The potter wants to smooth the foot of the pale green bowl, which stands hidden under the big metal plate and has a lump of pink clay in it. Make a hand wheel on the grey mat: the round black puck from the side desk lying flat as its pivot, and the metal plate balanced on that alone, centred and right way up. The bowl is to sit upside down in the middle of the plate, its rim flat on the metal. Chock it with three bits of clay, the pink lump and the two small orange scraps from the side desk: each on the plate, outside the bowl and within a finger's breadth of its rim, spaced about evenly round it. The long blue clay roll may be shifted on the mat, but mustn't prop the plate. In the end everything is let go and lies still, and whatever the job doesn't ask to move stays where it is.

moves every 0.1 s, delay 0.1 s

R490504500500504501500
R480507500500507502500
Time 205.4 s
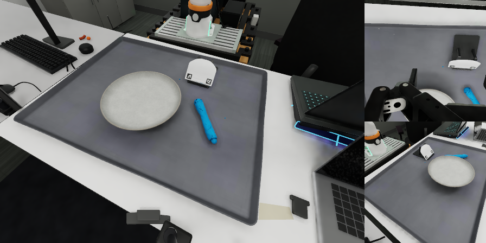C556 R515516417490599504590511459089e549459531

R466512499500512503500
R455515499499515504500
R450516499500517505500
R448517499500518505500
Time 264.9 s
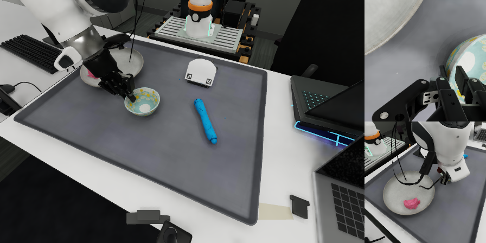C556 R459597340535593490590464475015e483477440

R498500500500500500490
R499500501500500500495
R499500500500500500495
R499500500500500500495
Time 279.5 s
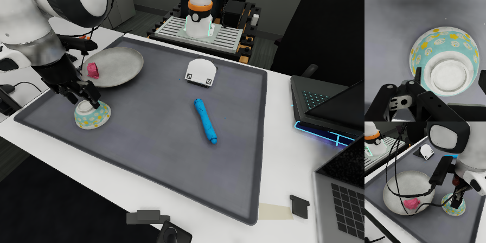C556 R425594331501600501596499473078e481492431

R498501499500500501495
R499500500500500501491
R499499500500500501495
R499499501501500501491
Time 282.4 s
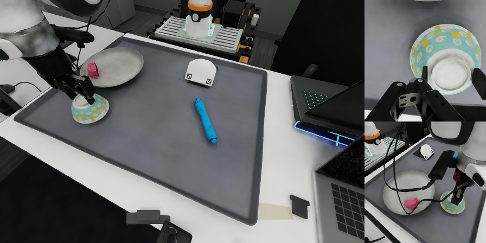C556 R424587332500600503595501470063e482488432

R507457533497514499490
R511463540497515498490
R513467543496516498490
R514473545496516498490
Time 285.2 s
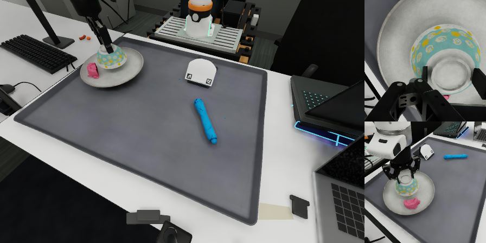C556 R431578388502600505561503421063e500453463

R499492495495501501490
R500494497497500500490
R501497498
R501500498
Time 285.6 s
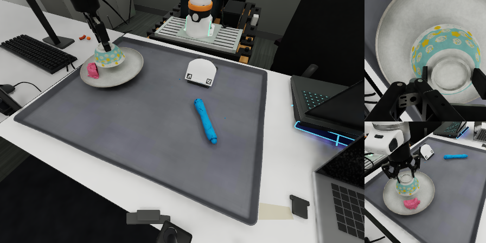C556 R431575387500600501559501419063e502452464

R501502498
R500502499
R499502499
R499501499
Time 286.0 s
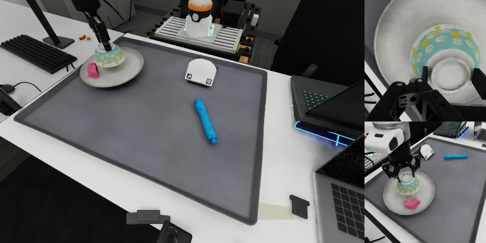C556 R431575387501600500559500420063e502452464

R499501499
R499501499
R499501499
R499501499
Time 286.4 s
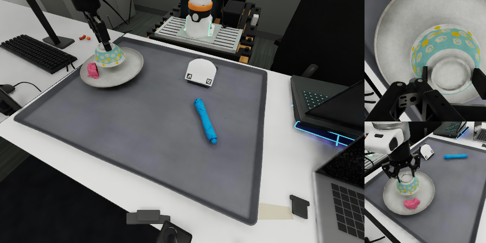C556 R431575387501600500560500420063e502452464

R499501499
R498507499500500498490
R497513498501500496490
R496516498501500496490
R495517498501500497490
R495515497
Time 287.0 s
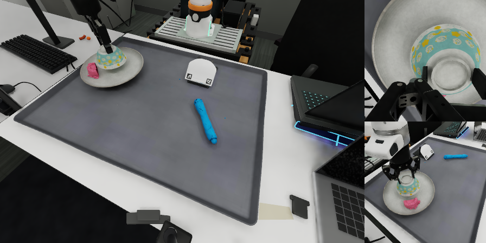C556 R431578387503600501560499420063e500453463

R496512496
R496509496
R497509496
R497509497
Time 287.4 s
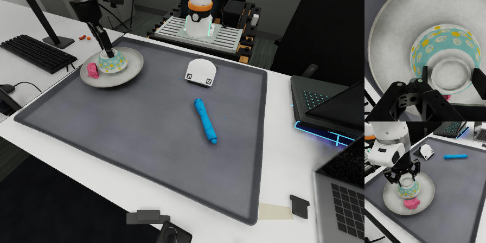C556 R431582387505600501560498420063e498454462

R497509497
R497507497
R497504498
R497501498
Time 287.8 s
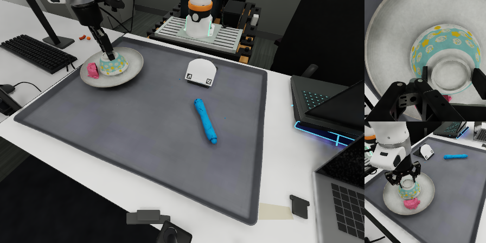C556 R431585387505600501560498420063e497455461

R497500498
R497500498
R497500498
R497500498500500500514
R498500499500500500506
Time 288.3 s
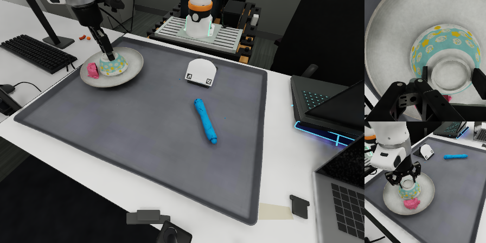C556 R431585387505600501560498420063e496455461

R499500499500500500516
R500501500501500500510
R501502502501500500508
R501502502
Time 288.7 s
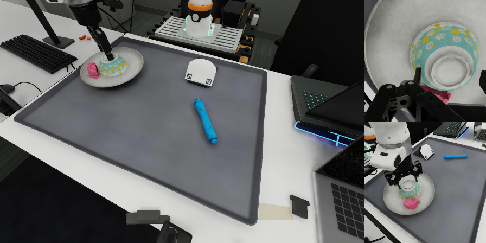C556 R430584386505600500560498420079e496455460

R501502502
R501501502
hold
hold
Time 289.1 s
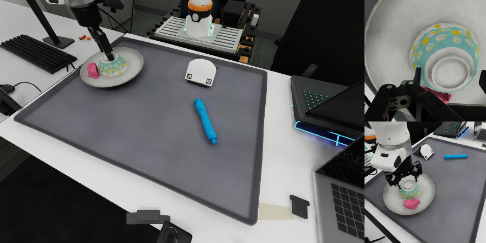C556 R430585386505600501560498420079e496456460

hold
hold
hold
hold
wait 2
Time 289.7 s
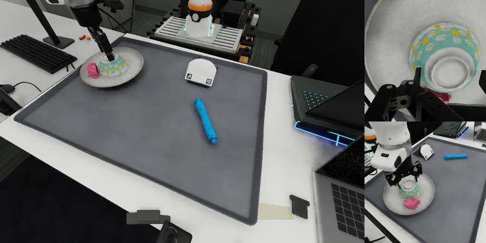C556 R430585386505600501560498420079e496455461

hold
R500490501
R500480501
R496472510500502501463
R491467518499503503463
R486472530498505505466
R485480539497506506476
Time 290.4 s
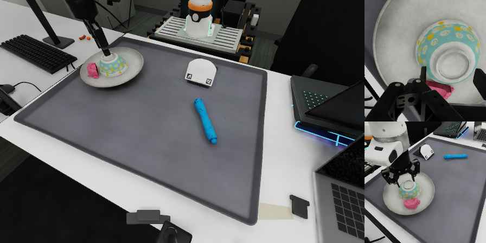C556 R428579388503600500559499419062e498454463

R485489545497507507486
R484495546496507508500
R484500546496507509500
R485502545496507510500
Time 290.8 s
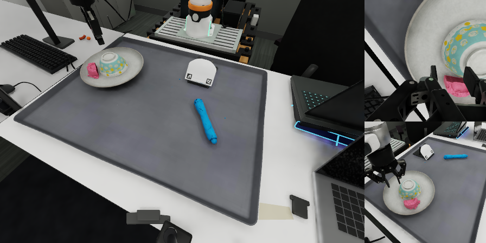C556 R421576400497600499553501415042e502451468

R486504545496507510500
R487505544495507510500
R487507543495508510500
R487508543495508510500
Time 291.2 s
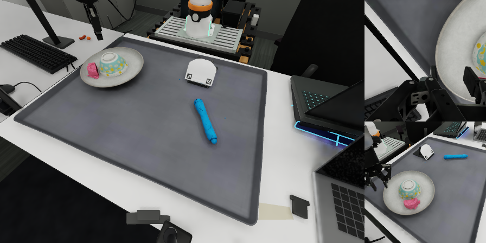C556 R416578413488599496548502412042e504449472

R486509543495509509500
R486509542495509509500
R485509541496509509500
R484510540496508510500
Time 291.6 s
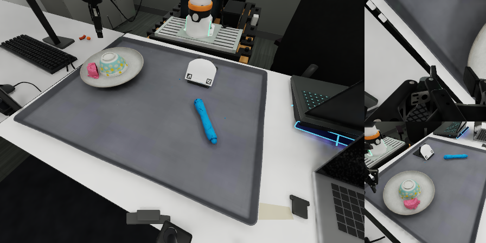C556 R410582425480598494541503409042e504449475

R483511538495508510500
R482513538495508509500
R480515537495508509500
R477515536495508508500
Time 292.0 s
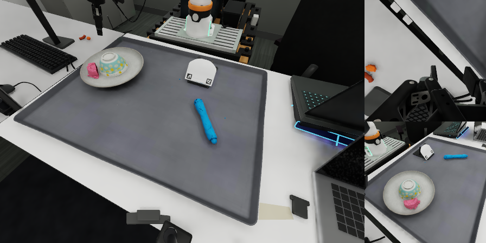C556 R405585437471596493535504406042e501449477

R475515535495508508500
R473515534496508508500
R471514534496507508500
R469513533496507508500
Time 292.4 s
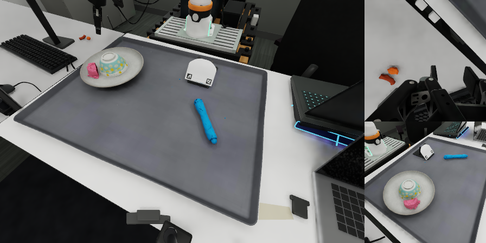C556 R398589448464593492527503404042e496451477

R466511532496507508500
R464510530497506508500
R470507520497504506500
R472505515498502506500
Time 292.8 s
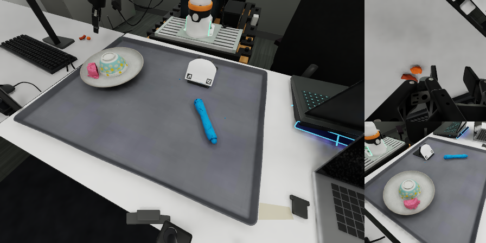C556 R389593459457590493519502402042e489454478

R473503513498502505500
R475502512498501505500
R477502511497501505500
R480502510497501504500
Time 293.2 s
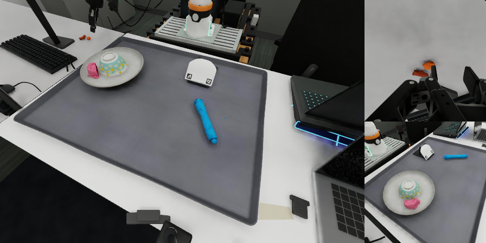C556 R384593463455589494517502401042e485456478

R482502508498501504500
R484501506498501504500
R485500504498500504500
R486500505498501504500
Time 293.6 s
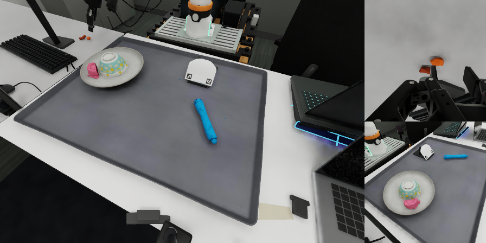C556 R381594465453588494516501401042e482458480

R486500507498501503500
R487500505498501503500
R490500503498500503500
R492500501498500503500
